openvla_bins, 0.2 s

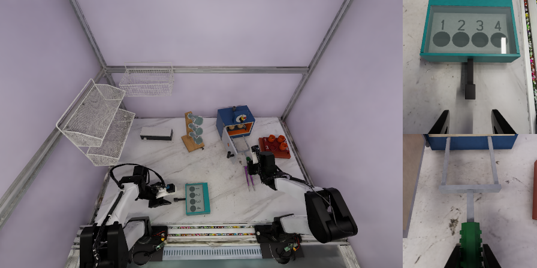R 276 162 933, -17 -13 98, 97 -17 15, 23. L -158 311 801, 64 44 63, 8 77 -63, 42. Camera 882, 1 -63 -78

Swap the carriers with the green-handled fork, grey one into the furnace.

128 128 127 128 128 128 23 128 128 128 128 128 128 117
